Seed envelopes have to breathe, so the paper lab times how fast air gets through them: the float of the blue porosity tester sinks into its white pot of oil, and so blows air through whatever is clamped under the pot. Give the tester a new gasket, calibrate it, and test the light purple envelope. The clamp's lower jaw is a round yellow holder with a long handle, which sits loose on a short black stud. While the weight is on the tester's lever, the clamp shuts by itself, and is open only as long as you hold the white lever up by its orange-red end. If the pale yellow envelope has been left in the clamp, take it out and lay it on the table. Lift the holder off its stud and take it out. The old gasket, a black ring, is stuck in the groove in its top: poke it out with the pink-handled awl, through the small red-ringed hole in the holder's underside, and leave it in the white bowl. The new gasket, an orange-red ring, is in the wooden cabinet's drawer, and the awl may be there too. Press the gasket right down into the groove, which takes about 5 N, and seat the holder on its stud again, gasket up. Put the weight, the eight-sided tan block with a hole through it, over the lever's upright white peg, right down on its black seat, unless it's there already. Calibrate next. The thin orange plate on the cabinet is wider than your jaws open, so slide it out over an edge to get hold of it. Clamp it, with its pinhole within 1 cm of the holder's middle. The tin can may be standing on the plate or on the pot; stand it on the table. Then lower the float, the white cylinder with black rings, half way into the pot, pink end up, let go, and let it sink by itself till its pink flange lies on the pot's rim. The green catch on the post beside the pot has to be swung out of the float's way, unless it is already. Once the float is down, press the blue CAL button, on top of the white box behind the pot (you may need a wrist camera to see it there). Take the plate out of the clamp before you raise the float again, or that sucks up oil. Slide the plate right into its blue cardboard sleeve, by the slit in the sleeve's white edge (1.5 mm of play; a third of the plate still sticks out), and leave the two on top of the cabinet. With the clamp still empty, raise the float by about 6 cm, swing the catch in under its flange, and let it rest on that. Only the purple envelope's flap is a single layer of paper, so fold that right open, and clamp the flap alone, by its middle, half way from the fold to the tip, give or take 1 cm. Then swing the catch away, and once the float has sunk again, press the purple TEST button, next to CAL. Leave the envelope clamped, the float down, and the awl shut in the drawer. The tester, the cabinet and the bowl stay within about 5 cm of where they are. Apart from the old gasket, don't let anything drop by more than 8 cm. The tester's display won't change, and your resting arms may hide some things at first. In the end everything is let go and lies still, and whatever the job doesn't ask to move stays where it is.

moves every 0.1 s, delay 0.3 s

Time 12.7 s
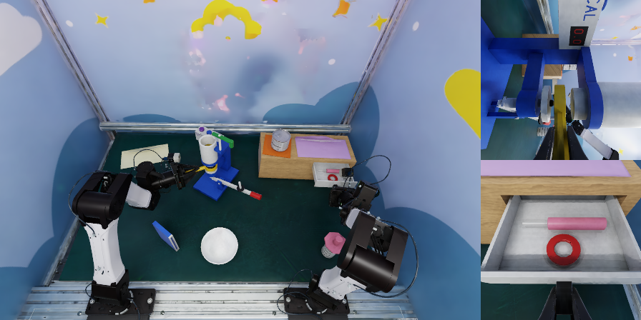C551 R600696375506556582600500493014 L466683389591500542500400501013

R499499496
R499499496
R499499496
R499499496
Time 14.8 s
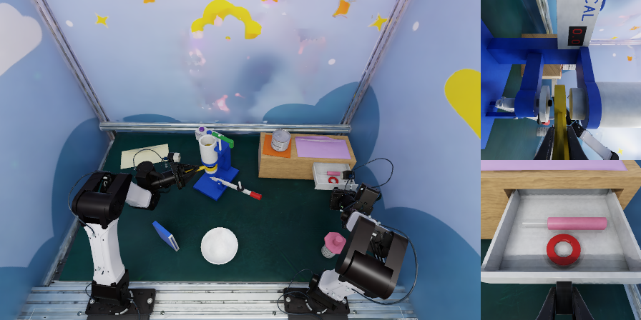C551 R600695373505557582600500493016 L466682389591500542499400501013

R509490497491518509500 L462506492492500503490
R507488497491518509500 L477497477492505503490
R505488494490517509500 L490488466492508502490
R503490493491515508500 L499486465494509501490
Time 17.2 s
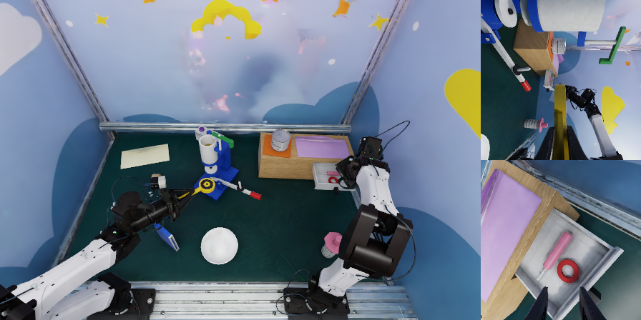C551 R604677381516585551547539421032 L470659346578511562508401507013

R498509505485520515494 L503506489500482498490
R499508507486520516494 L501498491502481495490
R500514509488519516500 L500502492502481496490
R503519510489519514500 L501506492502481497490
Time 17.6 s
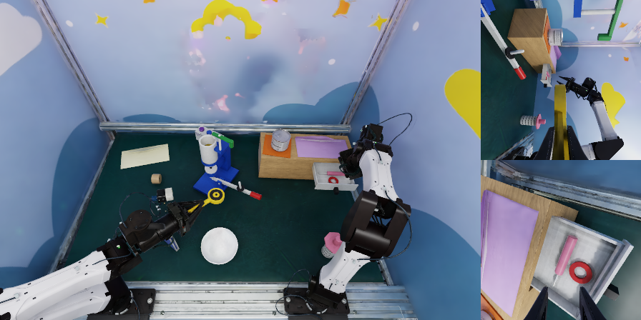C551 R605675386512590542524538411031 L478657336575509566507400506013

R500533508487514512500 L498511493501481497490
R501542506486511509500 L495511493501481497490
R498536500487505506500 L492511493501481496490
R497525494490501502500 L491509492501481496490
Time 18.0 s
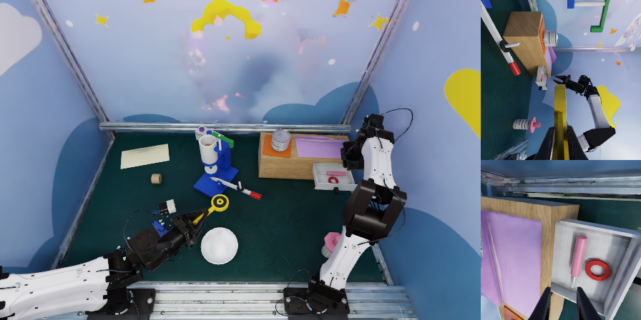C551 R606675391505593537504537407027 L482656329569504572503400503013

R497512494493499499500 L490508492503482497490
R499508495494499498500 L491509492503483499490
R499508495494499498500 L492511492503484500490
R499508495494499498500 L493511491503485501490
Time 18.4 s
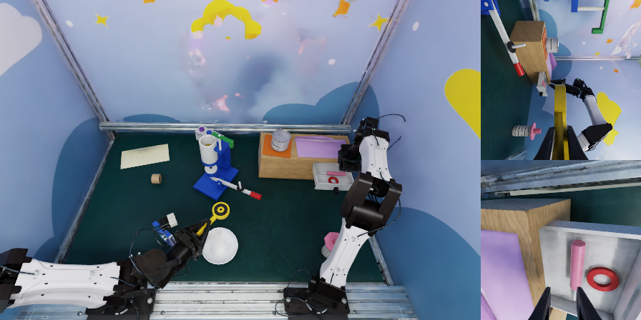C551 R606683394499596530493529405027 L484660322559501581500400501013

R499508495494499498500 L495513490503487502490
R500508495494499498500 L496515490502490502490
R501507496495499498500 L497517492502492502490
R501507497496499498500 L497519493501494503490
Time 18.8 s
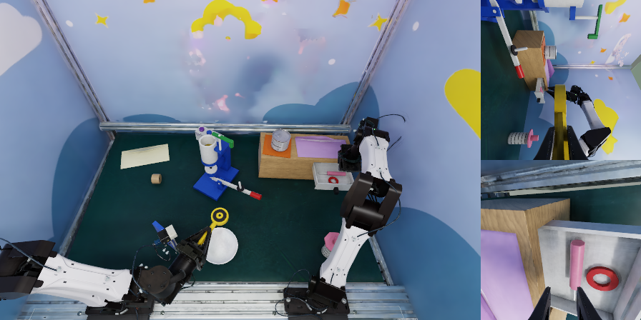C551 R606683393499596529493529405027 L484662317550498586498400499013

R501507498497499498500 L496521495501495502490
R500505499 L496521497500496502490
R500502500 L496518499501497503490
L497516500501498504490
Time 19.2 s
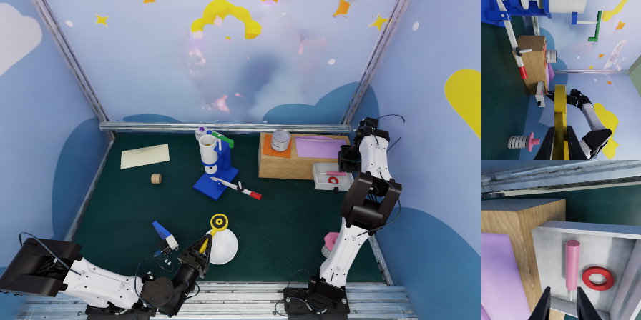C551 R606684392499596527492527404027 L484664314545496589496400498013

L498516499501499505490
L499519498501500508490
L500520498501500509490
L500521498502501510490
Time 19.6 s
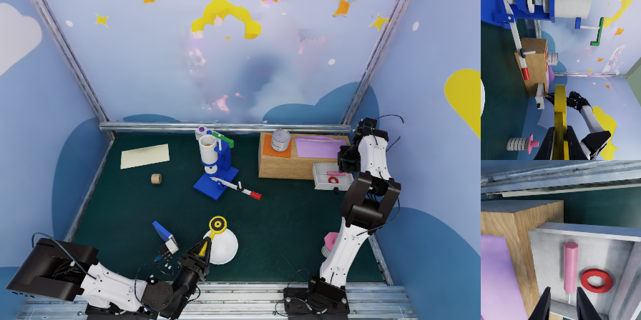C551 R606685392500597525493525403027 L483667313542495591493400498013

L500521499502500509490
L499517500501500507490
L499512501500500505490
L498510501500500505490
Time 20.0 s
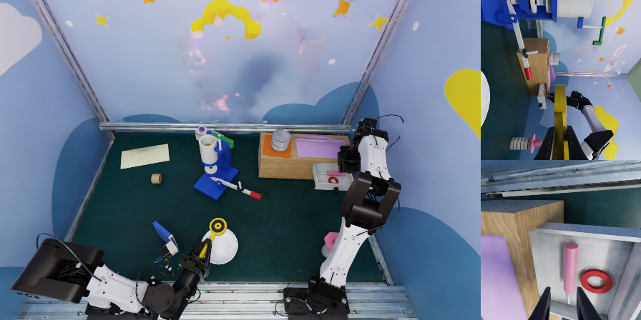C551 R606685392500597525494525403027 L484670312542496590494400498013

L498511501501500506490
L499512501501500507490
L499513501501500507490
L499513501501500507490
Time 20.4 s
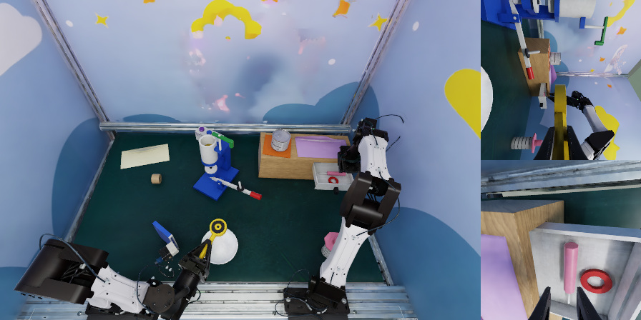C551 R606685392500597525494525403027 L483670312542496590494400499013

L499512501501500507490
L500509501501500506490
L501505500501500503490
L501503500
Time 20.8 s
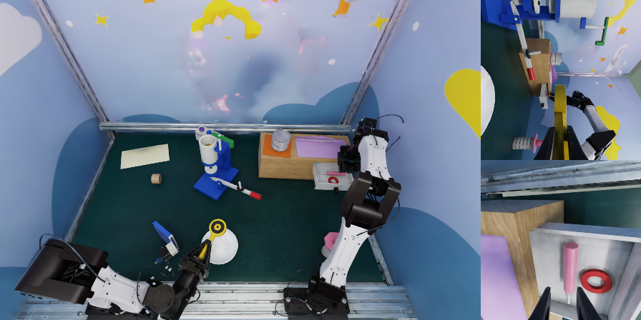C551 R606685392500597525494525403027 L483671312543497590496400498013

hold
L500497500
L500496500
L500497500
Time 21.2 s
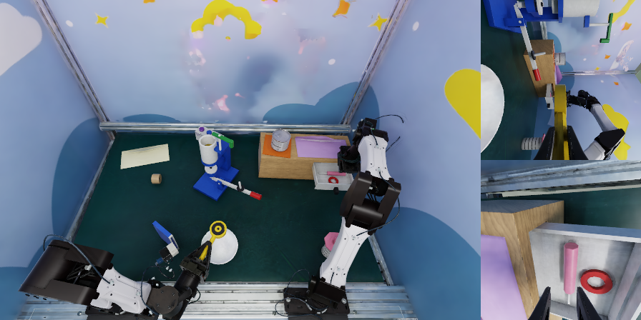C551 R606685392500597525494525403027 L483674312543498590501400498013

L500498500
hold
hold
hold
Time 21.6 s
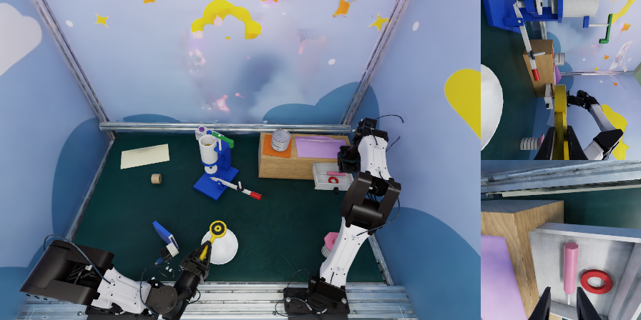C551 R606685392500597525494525403027 L483674312543498590499400498013

hold
R501510499496500498500
R503519499492501496500
R503527500491500496500
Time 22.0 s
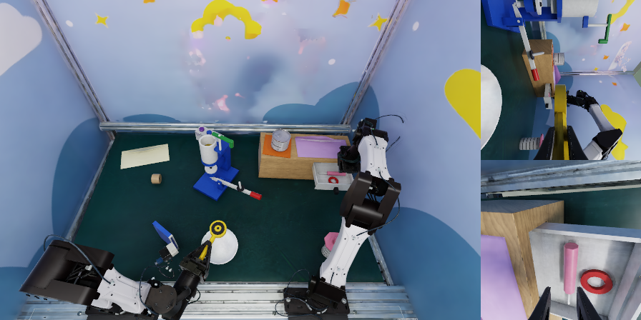C551 R606685392500597525494525403027 L483673312543497590499400497013

R503528502491500497500
R503514502495501500500
R503502502499501502500
R502498500500501502473
R502498500500501501473
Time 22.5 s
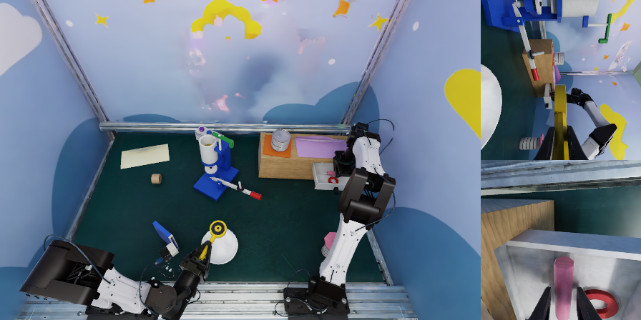C551 R605694392501599517495517402027 L483673312543497590499400497013

R501497500500501501484
R501497500500501501484
R502497500500501501484
R502482499503500501490
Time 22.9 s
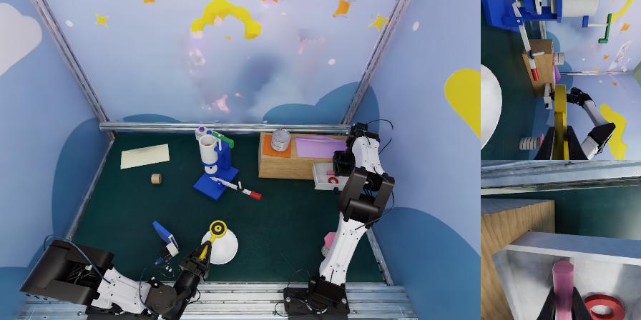C551 R605695393500599516495516401016 L483673312543497590499400497013

R501467498507499500490
R502454496509498500490
R502455496509497499490
R501450500514495497490
R499451502517493495490
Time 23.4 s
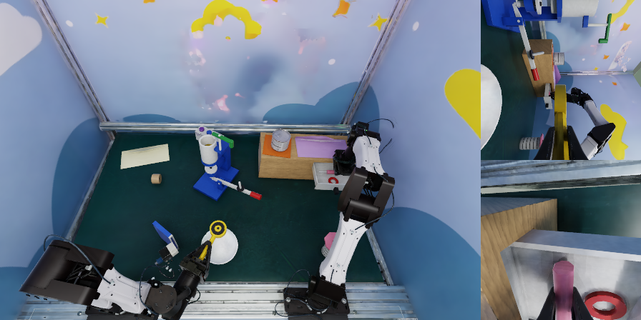C551 R605693393499598517495517402016 L483673312543497590499400497013

R498452504519491494490
R498454506521490493490
R487460501522486492490
R476466494522482492490
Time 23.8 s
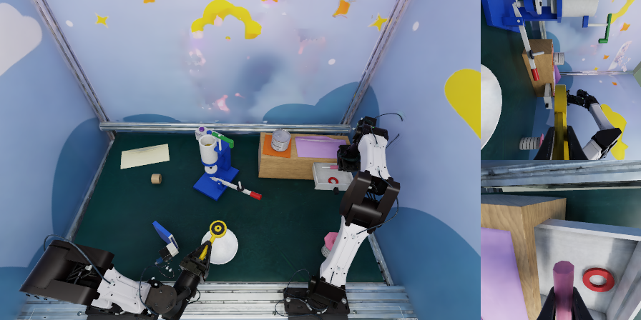C551 R605684393499597524498524403016 L483673312543497590499400497013

R479472496518485493490
R475470498520484493490 L500500500509500521490
R471472498522482493490 L500500500519499541490
R465475489523479493490 L500499500528499557490
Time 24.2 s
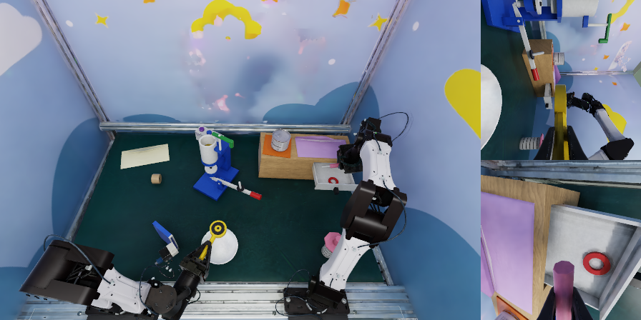C551 R601676389499592539511539408016 L483673312543497590499400497013

R464468489525478492490 L501500500532499566490
R466464492528478491490 L500500500535499571490
R467465493528478491490 L500500500535499573490
R467469491527478492490 L500500500536499574490
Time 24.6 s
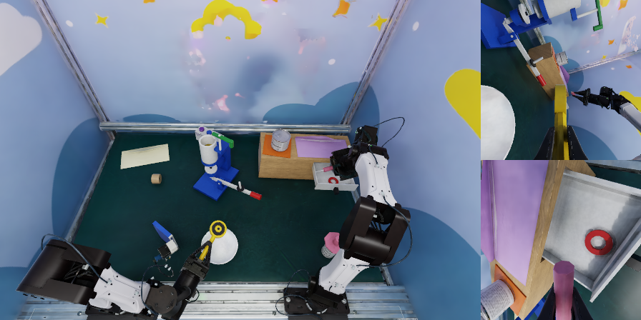C551 R592673384495586550526550417016 L484674312543498590533408481013

R467469491527478492490 L500499500536499574490
R465469490527477492490 L500499500536499574490
R464468490528477492490 L500498500536499574490
R464468489528477492490 L500498500536499573490
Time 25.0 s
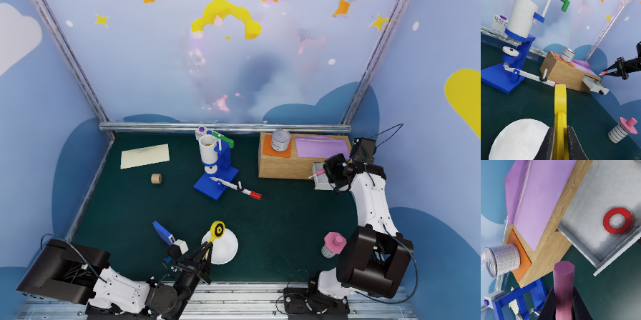C551 R582668378488576564543562435016 L484675312545498589581459459013

R465469488528478492490 L500498500536499573490
R465469487528478492490 L500497500536499573490
R464469486529478492490 L501497500536499573490
R463470485529478492490 L500497500536499572490
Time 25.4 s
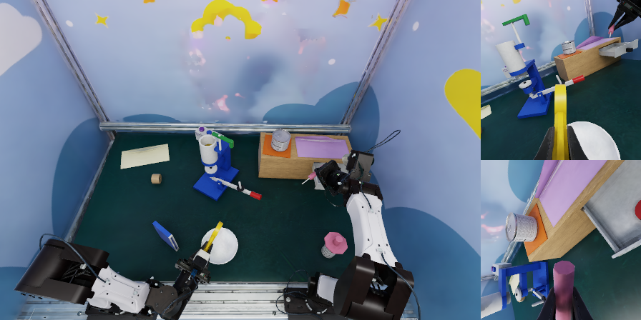C551 R572664372478563574557570457016 L483677312545500589583537458013

R463470483529478492490 L501496500536499571490
R463471482529479492490 L501496500526499551490
R462472480529479492490 L501495500516500530490
R461473479528479492490 L501495500508500513490
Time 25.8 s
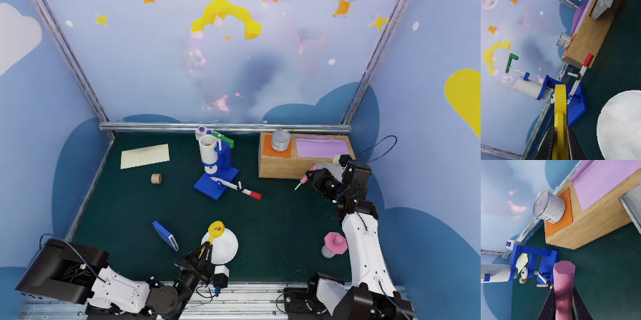C551 R563661367467551580565573480016 L482678313545501589541588478013

R461473478528480492490 L501495500503500504490
R460475476529480492490 L501495500
R460477474529481492490 L501496500
R460477473529481493490 L501496500
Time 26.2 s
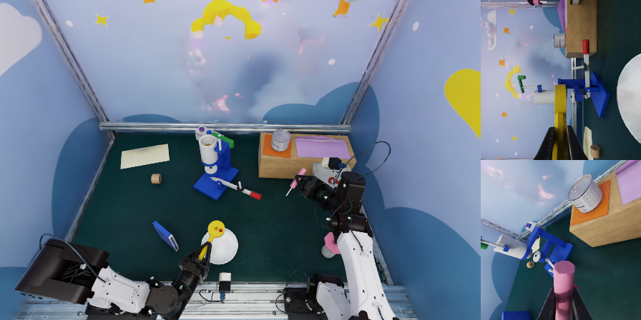C551 R551656360452535581571570511016 L481677313545502589498600499013

R461476473529482493490 L501496500499500497490
R464477476529484493490 L501496500
R466478478529487493490 L501497500
R467479478529487494490 L501498500
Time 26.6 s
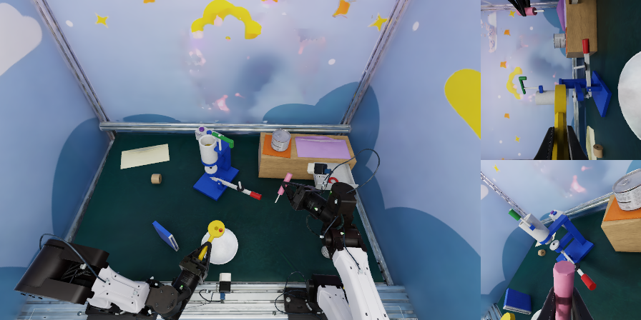C551 R538654352439523576570561538016 L481677313545501589496600500013

R467478476530487494490
R480480485524492496490
R478484486522491496490
R473488485521490496490
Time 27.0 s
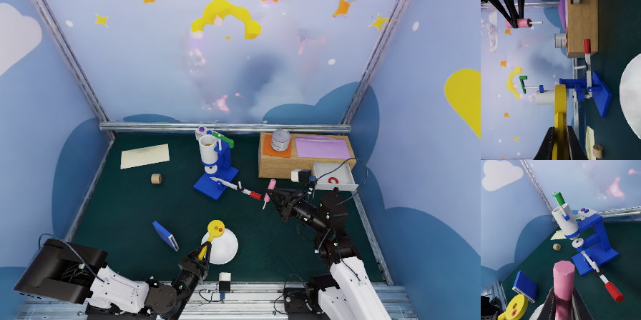C551 R525651344425512565563546563016 L481677313545501589498600500013

R465489479523486496490
R464488476524485496490
R478485484522491498490
R479478483523492500490
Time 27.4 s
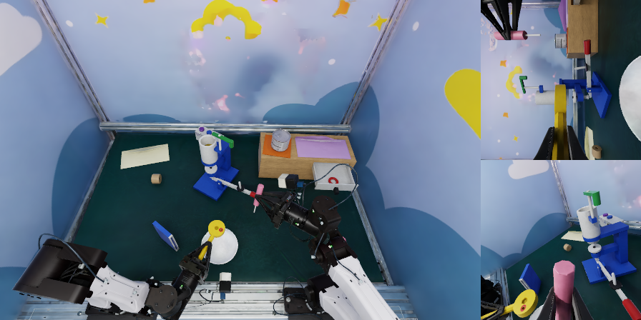C551 R517649339419507558556534575016 L482677313545501589498600499013

R476474481525490501490
R479475483522491501490
R479467484522492503490
R478456483524492506490
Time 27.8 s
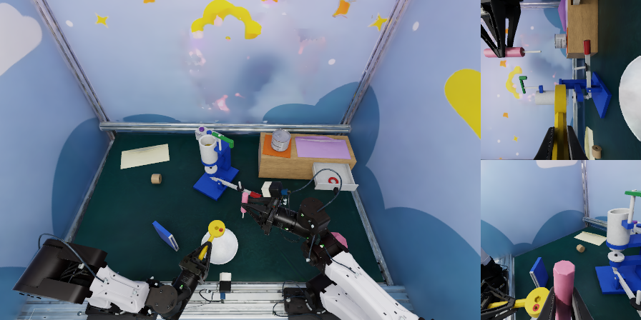C551 R506649332410505543543518588016 L482677313545501589498600499013

R479454483523492508490
R484471487518494507490
R490490493511497505490
R492500494507498503490
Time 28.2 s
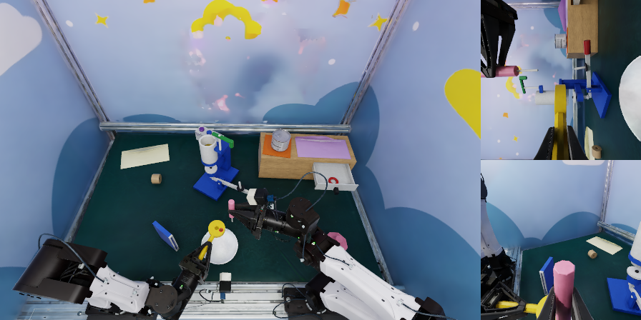C551 R496647327405504531531506595016 L482677313545501589498600499013

R495504494506498503490
R497505495504499503490
R499503497504500503490
R499500497503500503490
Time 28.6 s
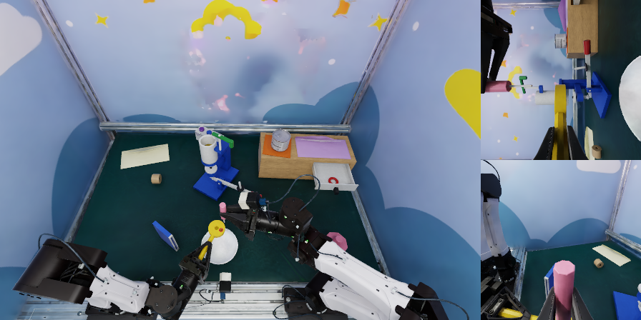C551 R492647324403502525525501597016 L482677313545501589498600499013

R500498497503500503490
R500498497503500503490
R500499497503500503490
R500499497503500503490
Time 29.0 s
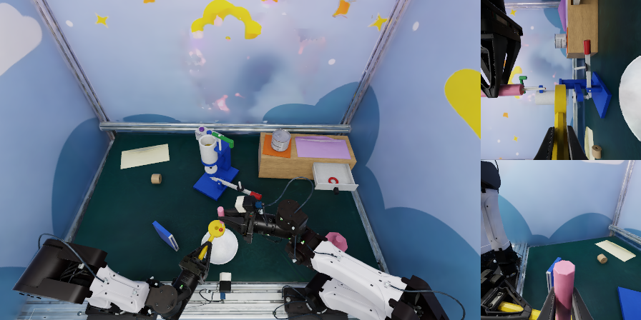C551 R490652324403504524524502597016 L482677313545501589498600499013

R501494497502500504490
R501490498502500504490
R501488498502500505490
R501488497502500505490
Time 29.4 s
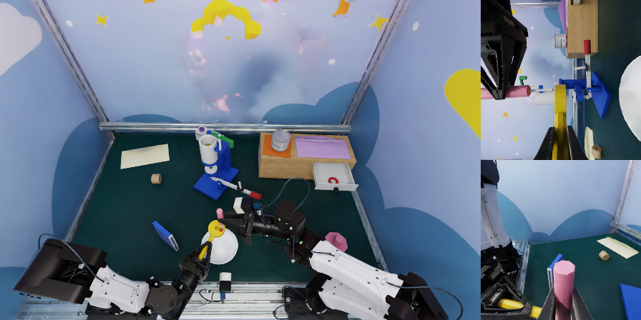C551 R490654324403506523523503597016 L482677313545501589498600499013

R501488498503500505490
R502488498503500505490
R502488497503500505490
R502489498503500504490
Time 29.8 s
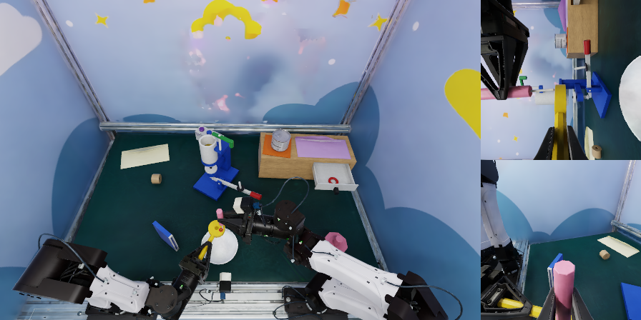C551 R490655324403507523523504597016 L482677313545501589498600499013

R502492498502500503490
R501496498
hold
hold
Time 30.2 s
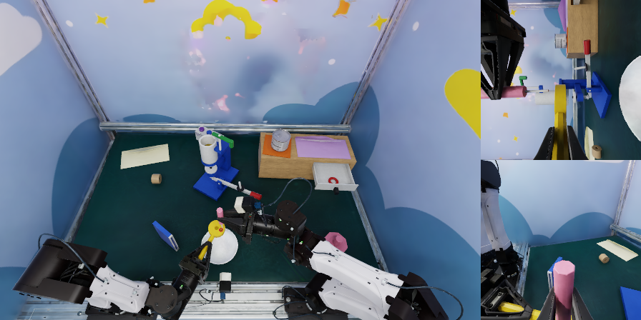C551 R490653324403504523523503597016 L482677313545501589498600499013

R500502499
hold
hold
hold
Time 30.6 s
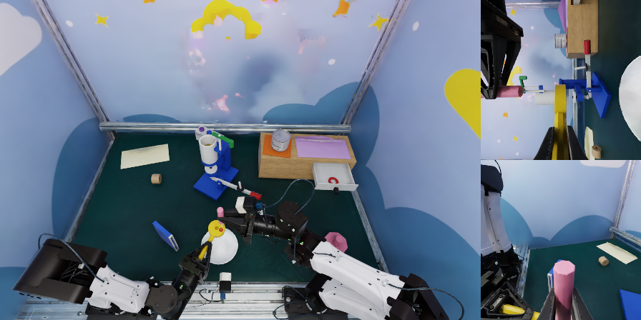C551 R490651323403502523523503597016 L482677313545501589498600499013

hold
R499502499500500500490
R497503498
R498505499
R498506501
R499504503
R499502504
R500498504
R500498503
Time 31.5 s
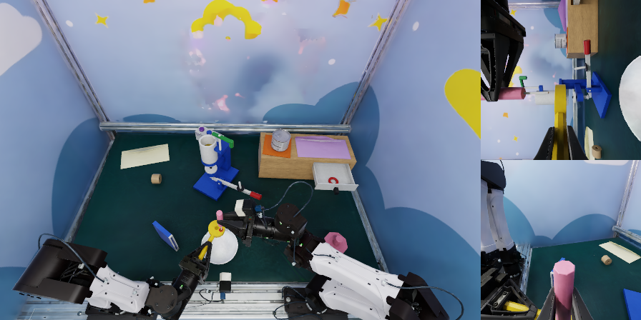C551 R490653322402502522522503598016 L482677313545501589498600499013

R500499503
R500499503
R500499503
R500500502
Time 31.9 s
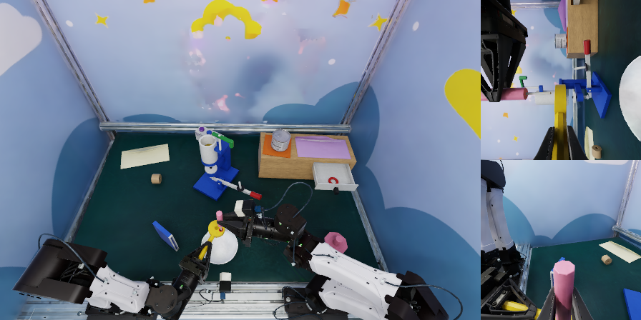C551 R490654322402502522522503598016 L482677313545501589498600499013

hold
hold
hold
hold
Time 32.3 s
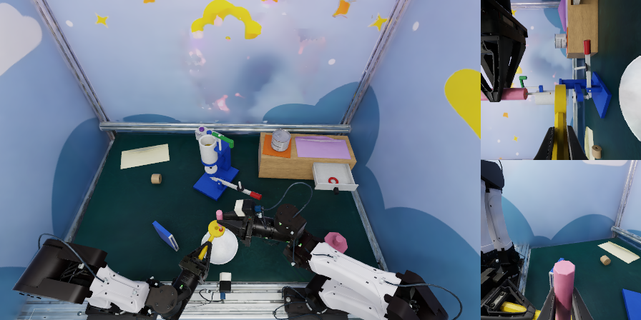C551 R489653322403502523523503597016 L482677313545501589498600499013

R500501499
R501501497
R500503497
R499503498
R499501498
hold
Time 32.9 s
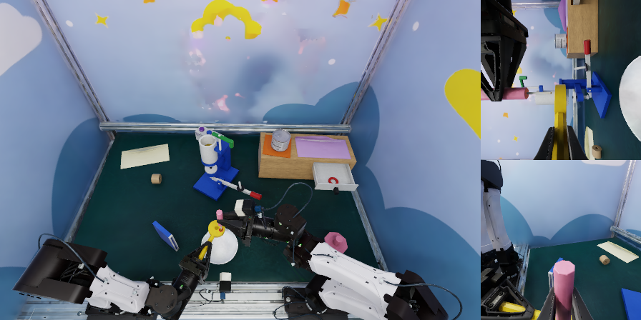C551 R490654323403502523523503597016 L482677313545501589498600499013

R499500498
R500500498
R499500498
hold
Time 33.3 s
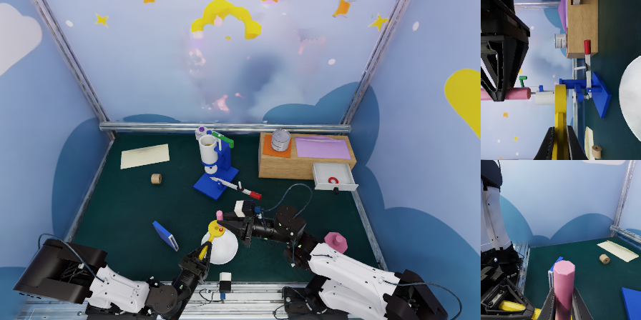C551 R490655323403502524524503597016 L482677313545501589498600499013

hold
hold
hold
hold
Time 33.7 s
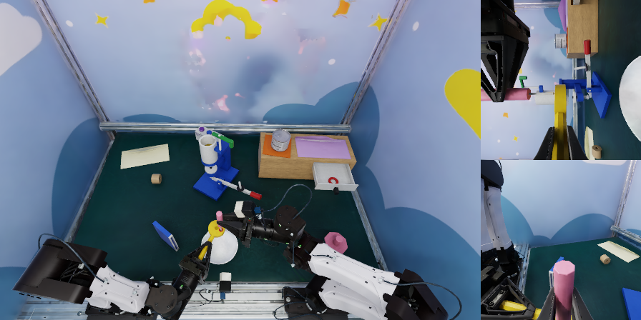C551 R489655322403502523523503597016 L482677313545501589498600499013

R501500501
R502499503501500501490
R503502503
R502504503
R502506502
R501506501
R502507501
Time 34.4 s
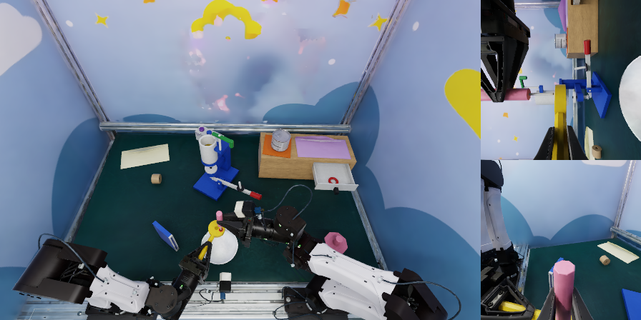C551 R489655323403501524524502597016 L482677313545501589498600499013

R502508501
R502507501
R501507501500500499490
R501508501
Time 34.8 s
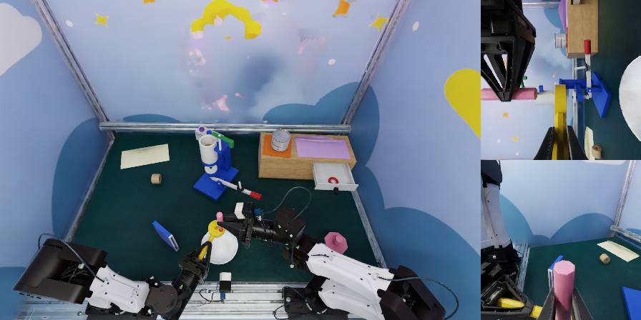C551 R490657323403501523524502597016 L482677313545501589498600499013

R500509500
R499508499
R499508499
R499508500498500498490
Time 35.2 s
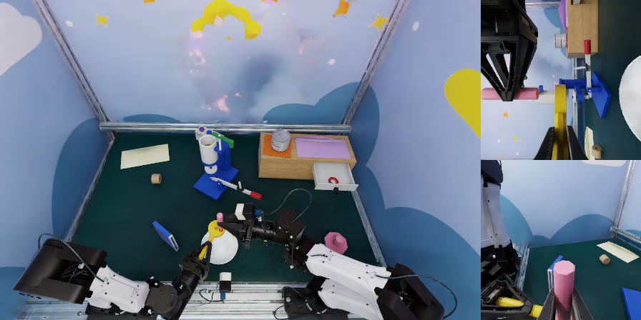C551 R490658323403500523523502597016 L482677313545501589498600499013

R500508500498500498490
R500508500498500498490
R500508500498500497490
R500508500498500497490
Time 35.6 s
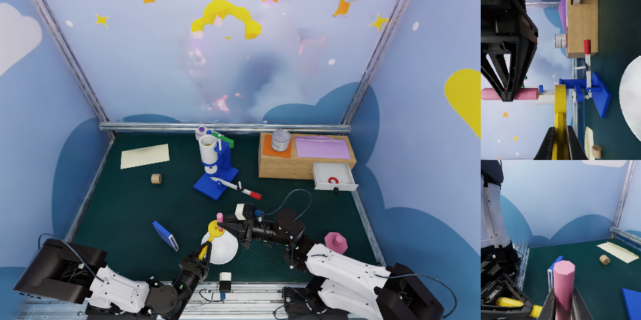C551 R489658323403499523523501597016 L481677313545501589498600499013

R500508500498500497490
R500508500498500497490
R500508500498500497490
R500507500
hold
R500496500
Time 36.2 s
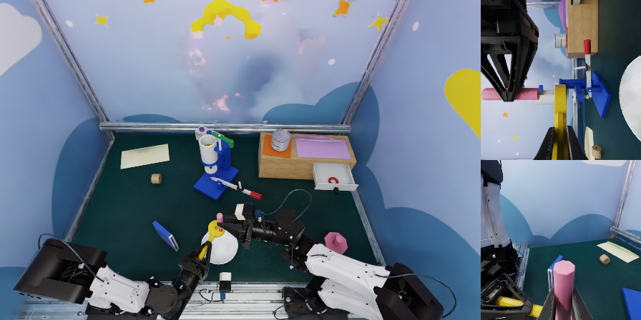C551 R489659323403501523523502597016 L482677313545501589498600499013

R500494499502500502490
R500494499502499502490
R500494499502500502490
R500494500502500502490
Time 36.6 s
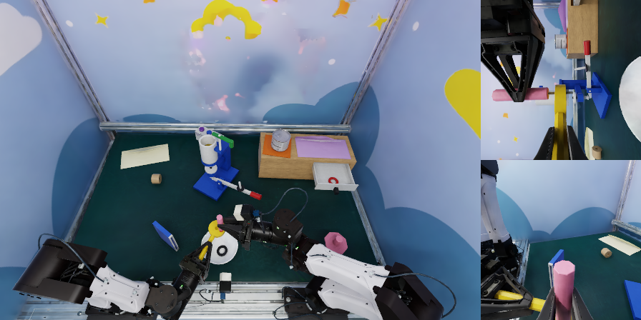C551 R490661323403504524524504597016 L482677313545501589498600499013

R500494500
R500495500
R500495500
R500497499
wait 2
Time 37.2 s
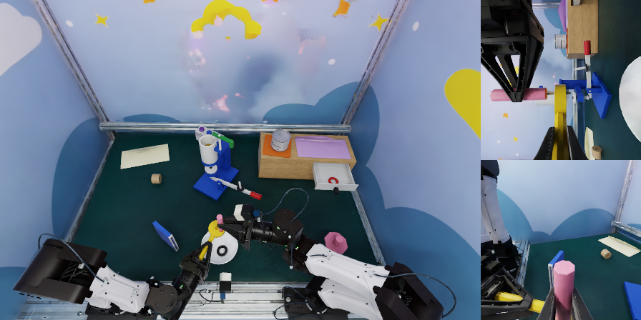C551 R490661323403503524524504597016 L482677313545501589498600499013

hold
hold
hold
R500492500499500499490
